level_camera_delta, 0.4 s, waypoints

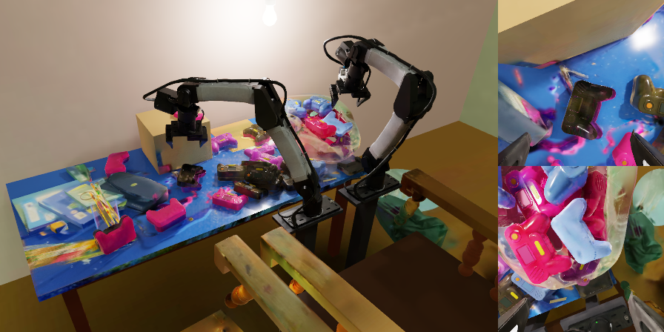R 359 622 1367, -5 94 34, 99 0 13, 91. L -217 697 1196, -13 92 36, 98 6 19, 91. Camera 864, 0 55 84, 100 0 0

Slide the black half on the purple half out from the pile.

R497485503503515499501 L480533481497524506501
